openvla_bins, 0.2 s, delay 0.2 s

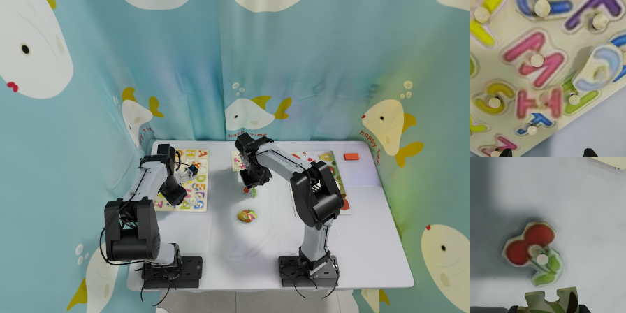R 76 108 950, 1 54 84, 93 -31 19, 39. L -221 153 917, 0 53 85, 71 60 -38, 50. Camera 930, 0 -52 -85

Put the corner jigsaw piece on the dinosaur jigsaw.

128 128 128 128 128 128 64 128 128 128 128 128 128 132
